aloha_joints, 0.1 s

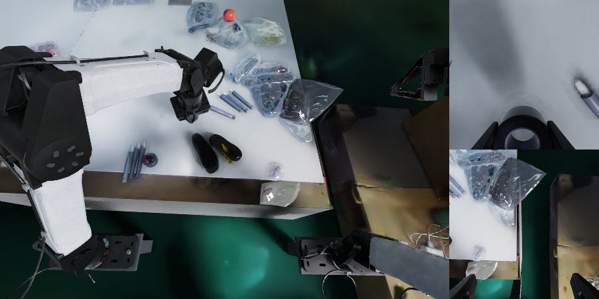R joints -13 76 98 -85 -6 -12, 270 -352 315, 47 1 -88, 0 -100 -1, 95. L joints -33 124 95 -50 -19 -56, 411 107 51, 33 18 -93, 42 -91 -3, 48. Camera 33 -5 548, 44 -1 -90, 2 -100 2
[-0.581, 2.161, 1.656, -0.879, -0.333, -0.980, 0.50, -0.226, 1.325, 1.710, -1.478, -0.112, -0.202, 1.00]

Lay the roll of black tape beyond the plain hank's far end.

[-0.629, 2.099, 1.557, -0.846, -0.372, -1.065, 0.31, -0.226, 1.325, 1.710, -1.478, -0.112, -0.202, 1.00]
